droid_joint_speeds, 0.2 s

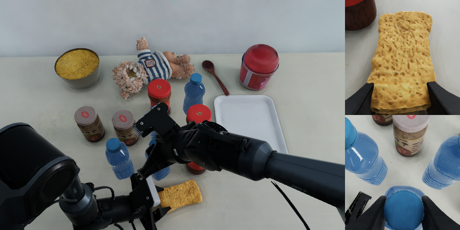R joints 56 100 -66 -5 23 12, 278 60 156, 41 43 -80, 72 -70 0, 33. L joints -38 117 -15 29 -59 6, 190 39 18, 30 -76 -58, -93 -36 0, 46. Camera 12 24 702, 55 0 -84, -1 -100 0

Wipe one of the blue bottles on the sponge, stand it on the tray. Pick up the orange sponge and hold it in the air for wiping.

[0.00, -0.06, -0.06, 0.02, 0.10, -0.02, 1.00, -0.13, -0.21, 0.02, -0.11, 0.18, -0.07, 1.00]
